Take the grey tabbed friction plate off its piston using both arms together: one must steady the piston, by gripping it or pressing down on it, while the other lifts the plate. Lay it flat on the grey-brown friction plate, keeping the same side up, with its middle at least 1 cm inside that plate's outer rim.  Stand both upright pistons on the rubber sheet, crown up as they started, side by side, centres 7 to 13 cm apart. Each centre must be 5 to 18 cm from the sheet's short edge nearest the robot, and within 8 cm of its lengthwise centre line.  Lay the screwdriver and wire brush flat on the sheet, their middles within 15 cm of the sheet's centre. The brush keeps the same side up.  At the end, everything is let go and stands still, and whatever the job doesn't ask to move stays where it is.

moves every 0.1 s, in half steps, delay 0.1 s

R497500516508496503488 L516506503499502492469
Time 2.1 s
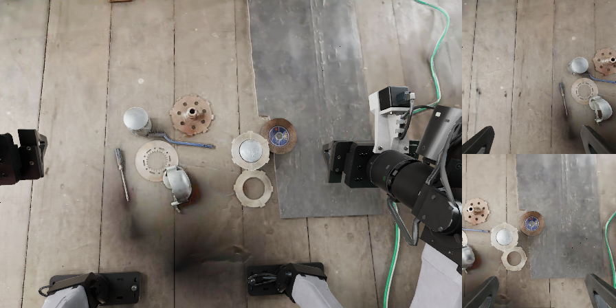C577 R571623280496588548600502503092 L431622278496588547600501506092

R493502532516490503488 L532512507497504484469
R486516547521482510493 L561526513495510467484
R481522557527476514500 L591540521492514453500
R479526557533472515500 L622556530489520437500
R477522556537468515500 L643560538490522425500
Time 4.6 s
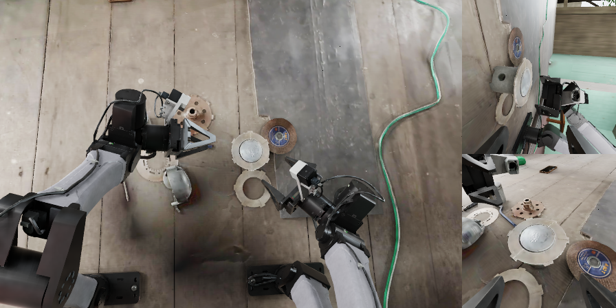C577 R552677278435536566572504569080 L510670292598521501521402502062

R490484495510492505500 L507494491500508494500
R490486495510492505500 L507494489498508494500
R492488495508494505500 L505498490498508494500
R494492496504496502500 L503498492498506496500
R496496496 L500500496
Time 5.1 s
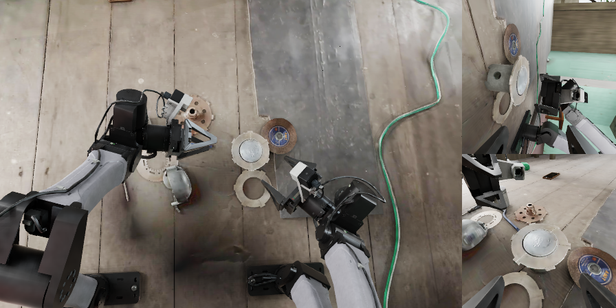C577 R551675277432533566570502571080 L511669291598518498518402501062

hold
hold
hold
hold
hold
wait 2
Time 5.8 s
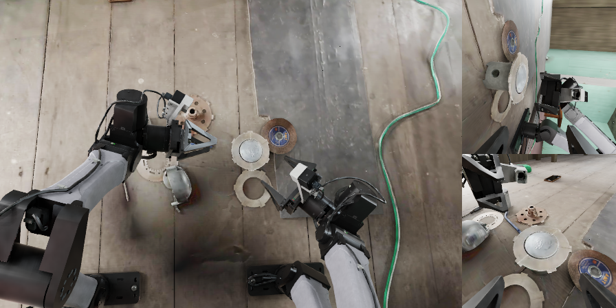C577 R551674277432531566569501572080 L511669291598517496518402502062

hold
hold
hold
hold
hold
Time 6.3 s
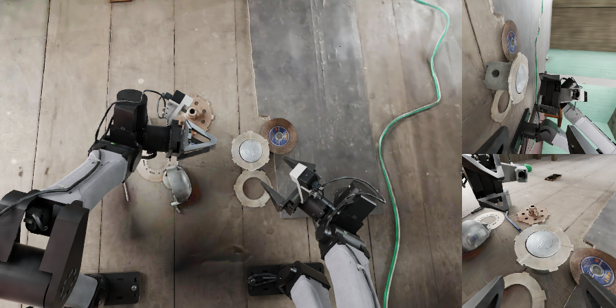C577 R550675277431532565569502572080 L511669291598517496518402502062

R501504508502502498500 L504504504
R503508514504504498500 L508508505
R498520520506504496500 L517516507502498500500
R496532528504504496500 L525520508
R489542531504504496500 L533526509
R491542537508506495500 L537532509502494502500
R491540539510506495500 L537530509502492502500
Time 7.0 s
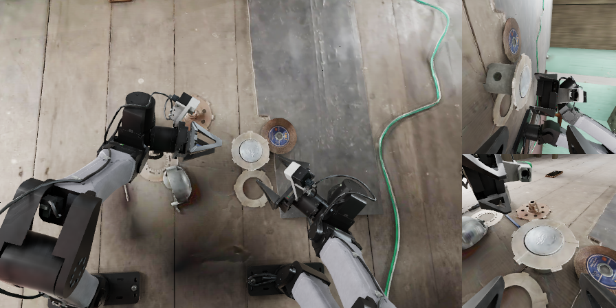C577 R548681278431532564569504572080 L515673291598517494517401501062

R492534544513508493500 L535524509502492502500
R490524547515508493500 L531516509502492502500
R488518547515508493500 L531512509500492502500
R484510549512508495500 L531508509500492502500
R480504551510508495500 L533506511500492502500
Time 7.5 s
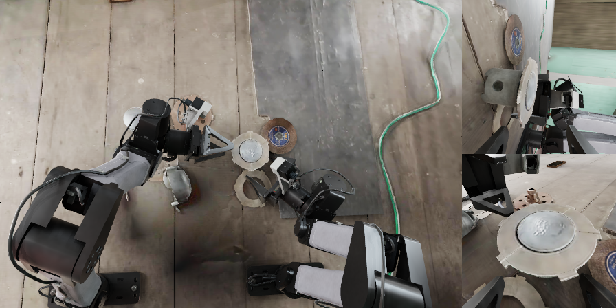C577 R544691282430534563569506572080 L522677290598518494518402502062

R478496548510506497500 L529502512502492500500
R480492549510506497500 L527498514504492500500
R490490543510506499500 L517494517504492500500
R499490534510508499500 L511490519506492500500
R506492527508508499500 L506490521506492498500
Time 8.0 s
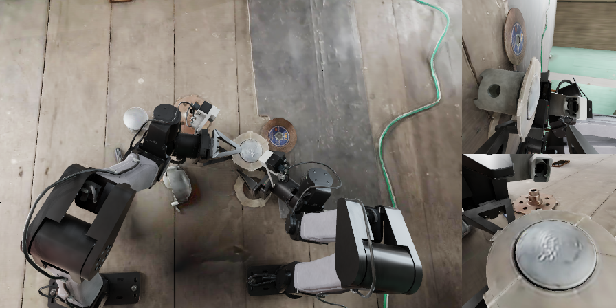C577 R538693286430534563568505573080 L527679289598518493519402503062

R504492522508506499500 L506490521506494498500
R504494520506506498500 L507490519506494498500
R503494518506506498500 L505492518504494500500
R503494516506504498500 L505492514504494500500
R503494512506502498500 L503494508
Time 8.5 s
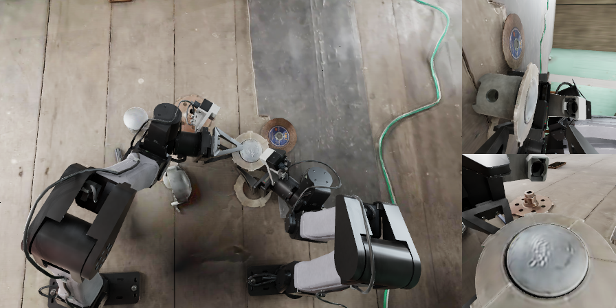C577 R539692288431533565569504572080 L527678290598518495518402502062

R503494510 L502496504
R502498504
hold
hold
hold
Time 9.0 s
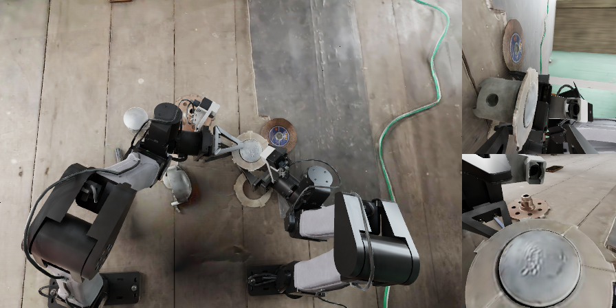C577 R539692290432531566570502571080 L527678291598519497519402502062

hold
R500500498498500500493
R500500498498500500493
R500502498498500500486
R498500498498500500486
R500500498498500500486
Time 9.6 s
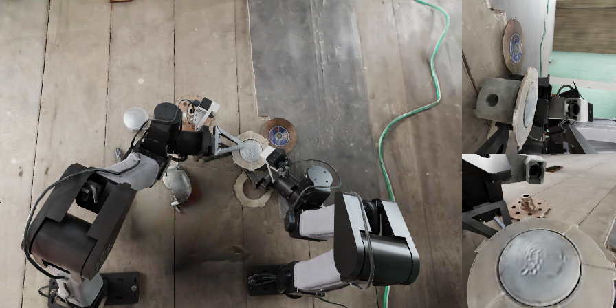C577 R539692290432531566570502571066 L527678291598519497519402502062

R500500498500500500486
R498500498500500500486
R500500498500500500493
R500500498500500500493
R498500498500500500493
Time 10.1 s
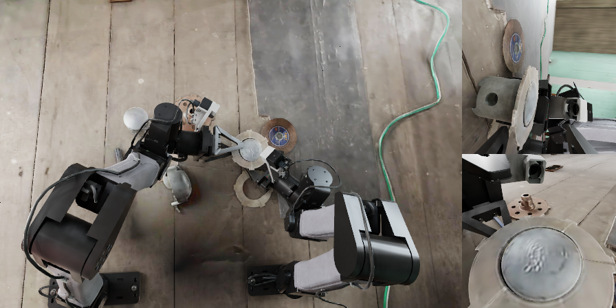C577 R539692290432532566570502571058 L527678291598519497519402502062

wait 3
L500498500500502500493
L500498500500502500493
L500498500500502500486
L500498500500500500486
L500498498500500500486
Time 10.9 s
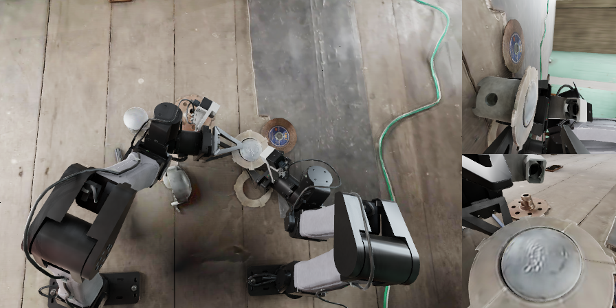C577 R539692290432532566570502571058 L528678291598519497519402502044

L500500498500502500486
L500500498500502500486
L500500498500500500486
L500500498500500500486
L500498498500500500486
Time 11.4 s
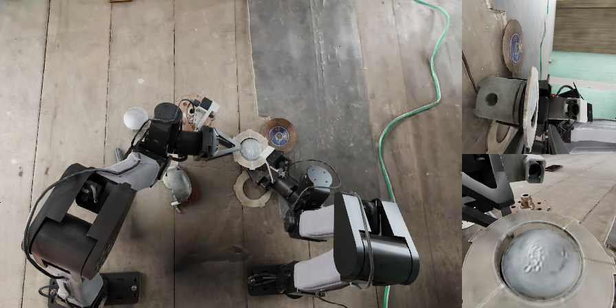C577 R539692290432532566571502571058 L528678291598519497519402502021

L500498498500500500489
L500498498500500500491
L500498498500500500494
hold
hold
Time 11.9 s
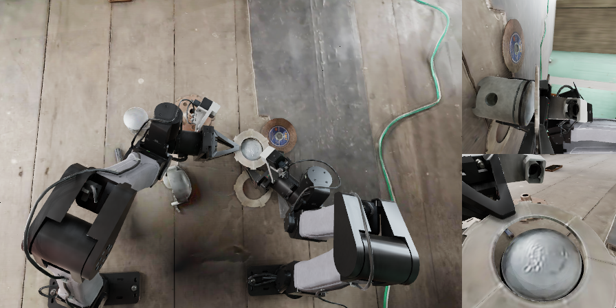C577 R539692290432532567571502571058 L528678291598519497519402502004

hold
L500492500
L500486500
L502476500
L504470500
L506472500
L506474502
L505484506
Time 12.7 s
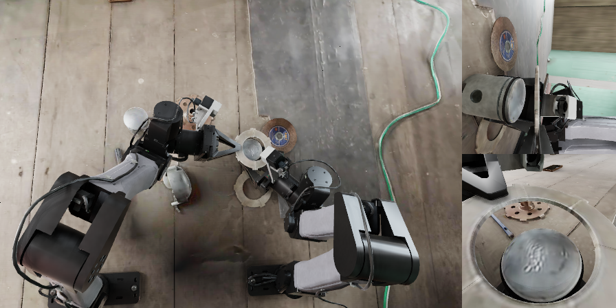C577 R539692290432532567571502571058 L528673290598518496518402501004

L503490508
L501496508
L501496508
L501496508
L501494508
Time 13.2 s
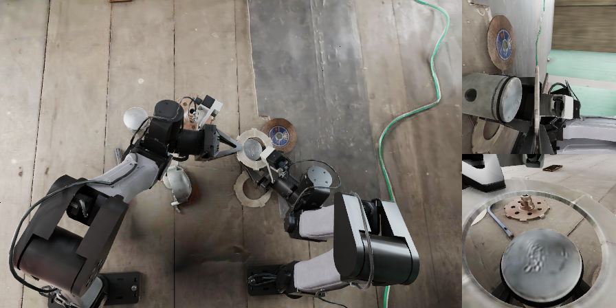C577 R539692290432532567571502571058 L528672290598519496519402502004

L501496508
L502496506
L500498504
hold
hold
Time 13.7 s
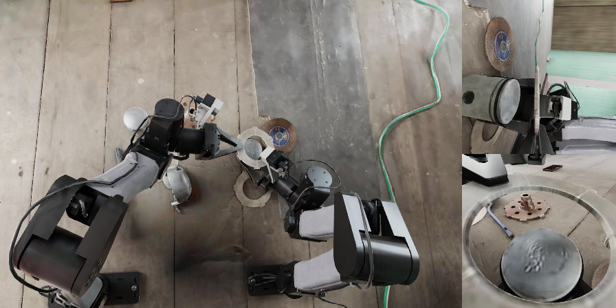C577 R539692290432532567571502571058 L529672291598518496519402501004

L496500502
L492498501500502500497
L484496503
L476494504
L470490504
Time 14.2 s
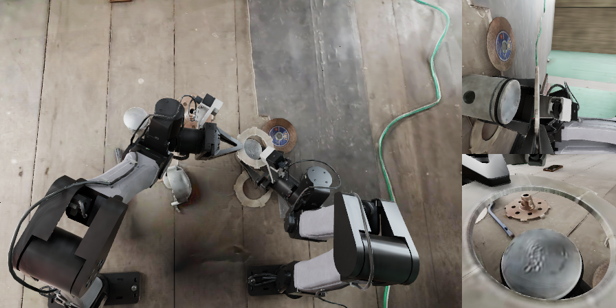C577 R539692289432532566570502571058 L528672291598519497519402503004

L465488505504504496497
L466488501504506496497
L468490497504508496497
L466490497504508496497
L466488497504508496497
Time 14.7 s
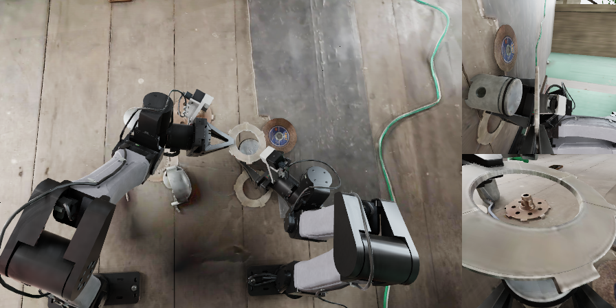C577 R539692289432532566570502571058 L523670293598519498519402504004

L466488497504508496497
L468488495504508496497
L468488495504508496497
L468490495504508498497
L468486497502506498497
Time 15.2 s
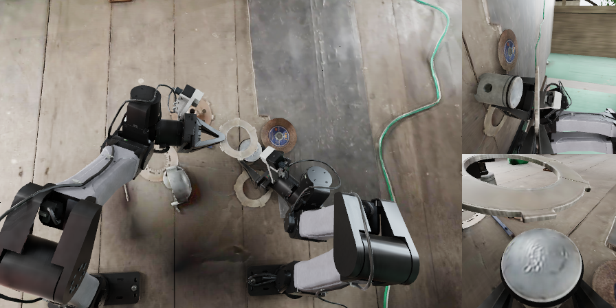C577 R539692289432532566570502571058 L517668295598519499519402504004

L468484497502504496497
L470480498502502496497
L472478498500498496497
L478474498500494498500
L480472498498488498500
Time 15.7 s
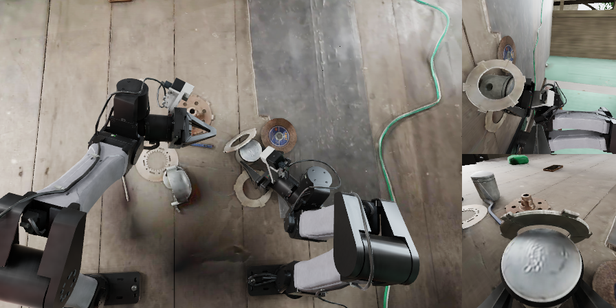C577 R539692289432532566570502571058 L512664297598519502519402502000

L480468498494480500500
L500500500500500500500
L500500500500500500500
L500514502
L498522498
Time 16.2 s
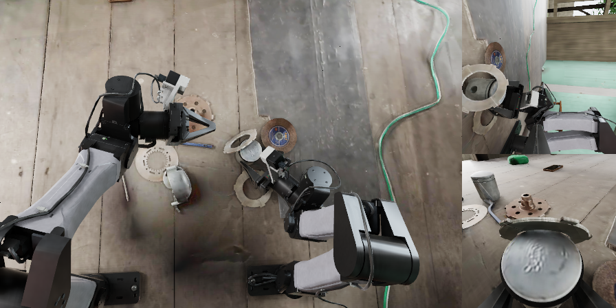C577 R539692289432532566570502571058 L511655297598517507517402499000

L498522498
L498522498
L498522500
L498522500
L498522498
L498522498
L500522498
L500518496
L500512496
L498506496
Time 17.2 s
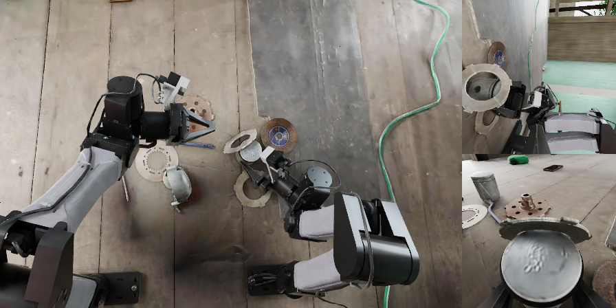C577 R539692289432532566570502571058 L511657298598518507518402500000

L498504496
L498504496
L498504496
L498504496
L498504498
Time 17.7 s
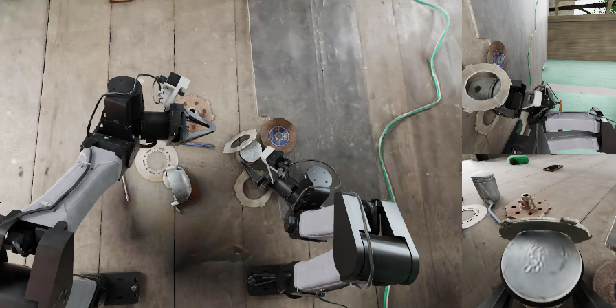C577 R539692289432532566570502571058 L512657297598518506518402500000

L498504498
hold
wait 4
R501498492498498500490
R503496486498494500490
R508492479498492502490
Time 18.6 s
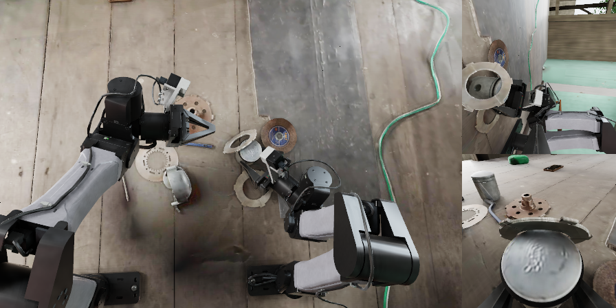C577 R539692289431532565569502572058 L511658297598518506518402501000

R512488475498492502490
R518486475502494500490
R518486473504492500490
R518488473506492500490
R516490473506490500490
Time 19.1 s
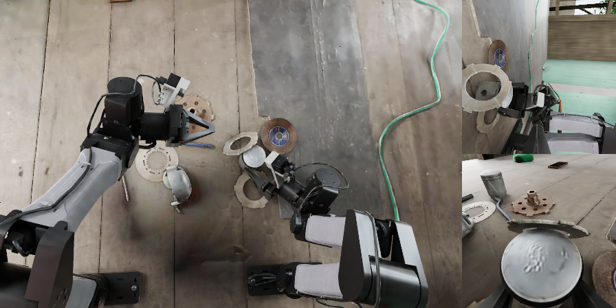C577 R542691285430533563568505574058 L511658297598518506518402501000

R516490473506490500490
R516490473506490500490
R516490475506490500490
R516490477506490500490
R514490481506490500490
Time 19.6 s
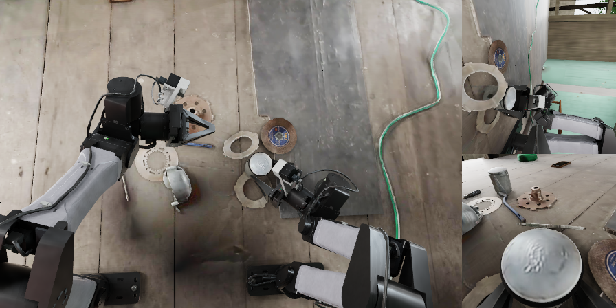C577 R546691280428533561565504576058 L511658297598518506518402501000

R513490485506492500490
R513490485506492500490
R513490485504494500490
R515490487504494502490
R515490487504494502490
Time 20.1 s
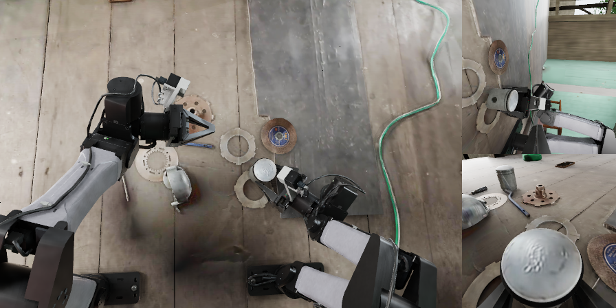C577 R549691276426533558563503578058 L511658297598518506518402501000

R515490491
R515488493
R508488495
R504488496
R502488500
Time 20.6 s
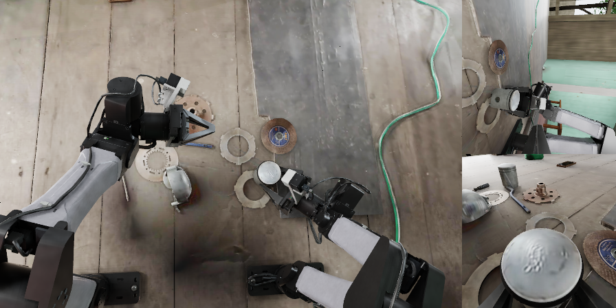C577 R551691275425534557561501579058 L511658297598518506518402501000

R502488502
R504488504
R504488504
R504488504
R502490504
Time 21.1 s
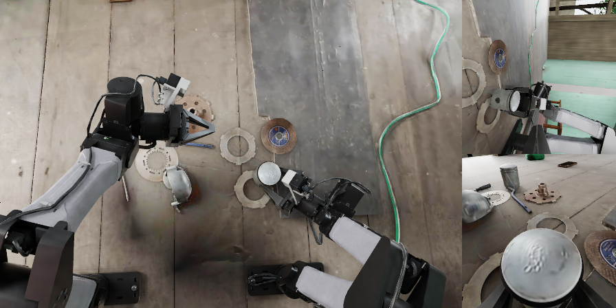C577 R551690275425533557561502579058 L511658297598518506518402501000

R502494502
R502496502
hold
hold
hold
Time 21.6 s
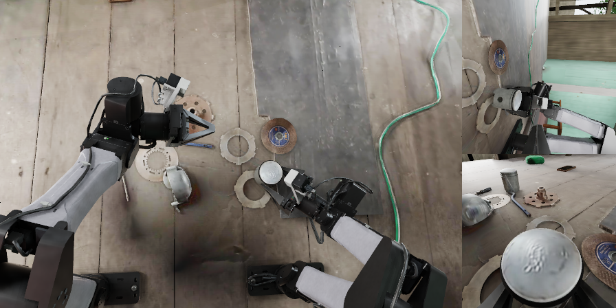C577 R551689275424531557561501579058 L511658297598518506518402501000

hold
R498494498498502500490 L500508500500500504536
R496486496 L500514498499500508536
R502472496 L502522498499502518523
R504464494 L504526500500504524500
R520468496494506502490 L508526505501504534500
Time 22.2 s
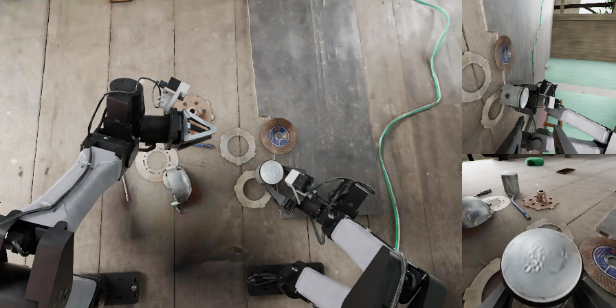C577 R552686275425531558561500579058 L511661296597522504522402504035

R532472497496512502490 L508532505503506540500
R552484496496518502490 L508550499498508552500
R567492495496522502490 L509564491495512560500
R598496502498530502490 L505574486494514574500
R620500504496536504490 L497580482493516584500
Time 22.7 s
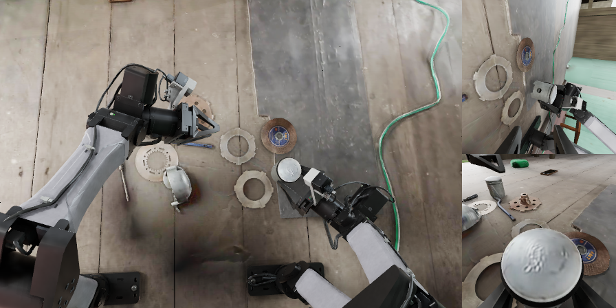C577 R563681276433532567571499571058 L512665298589545501545411501035

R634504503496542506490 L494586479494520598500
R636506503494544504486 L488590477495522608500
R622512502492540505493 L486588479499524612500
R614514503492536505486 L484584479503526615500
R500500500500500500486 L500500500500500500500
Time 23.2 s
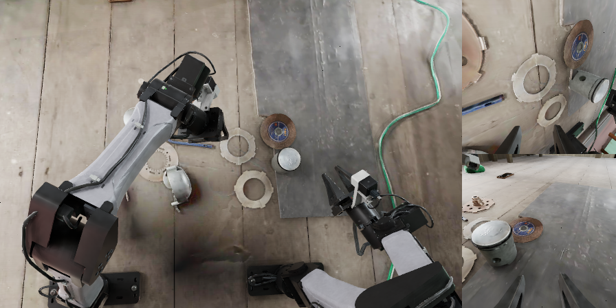C577 R591679277456529585588499547036 L518679298552585491584447492035

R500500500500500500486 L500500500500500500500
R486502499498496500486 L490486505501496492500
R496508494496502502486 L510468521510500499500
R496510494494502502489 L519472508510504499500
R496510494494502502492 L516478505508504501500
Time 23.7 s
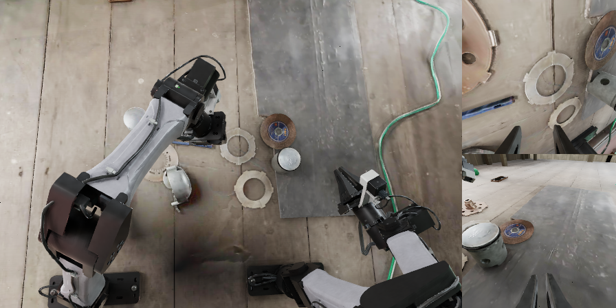C577 R594678278457527586589498545009 L516683297547587488587452493035

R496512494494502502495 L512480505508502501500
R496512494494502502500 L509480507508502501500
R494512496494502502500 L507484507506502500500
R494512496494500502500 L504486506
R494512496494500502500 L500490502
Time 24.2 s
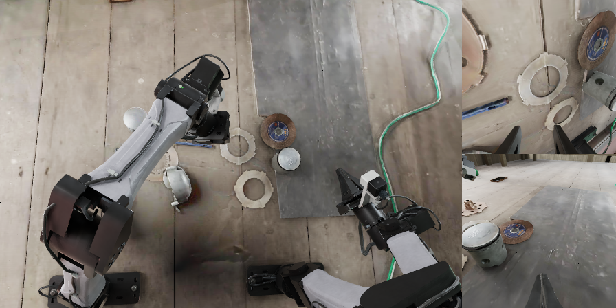C577 R594678278457527586589498545000 L518681297547587490587452491035

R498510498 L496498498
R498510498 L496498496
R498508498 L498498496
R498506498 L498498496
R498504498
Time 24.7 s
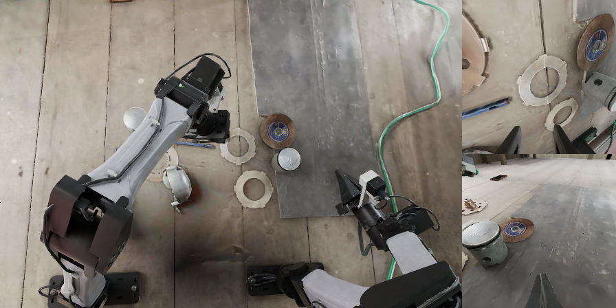C577 R594679278457529586589500545000 L518681298547588490587452490035

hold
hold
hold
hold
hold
